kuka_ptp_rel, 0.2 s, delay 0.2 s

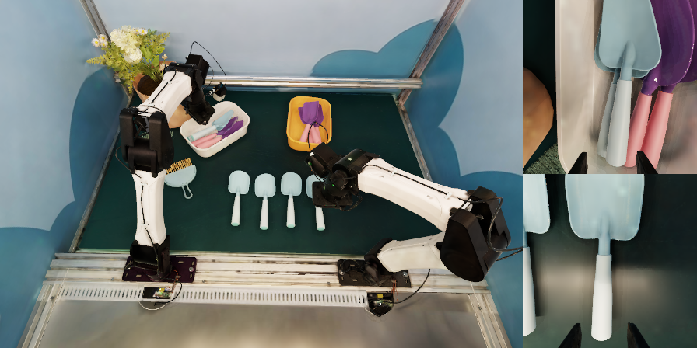R joints 42 74 50 -58 5 40, 185 -171 85, 15 0 -99, 0 -100 0, 35. L joints -8 128 119 -64 -3 34, 495 236 107, 28 2 -96, -66 -72 -20, 35. Camera -189 27 820, 54 -1 -84, 2 -100 2

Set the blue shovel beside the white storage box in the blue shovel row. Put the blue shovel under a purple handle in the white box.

R: PTP_REL {A1 0.07, A2 -0.02, A3 -0.01, A4 -0.08, A5 0.01, A6 0.07}
R: GRIP(36.4)
L: PTP_REL {A1 -0.01, A2 0.26, A3 0.36, A4 -0.16, A5 -0.02, A6 -0.01}
L: GRIP(35.7)
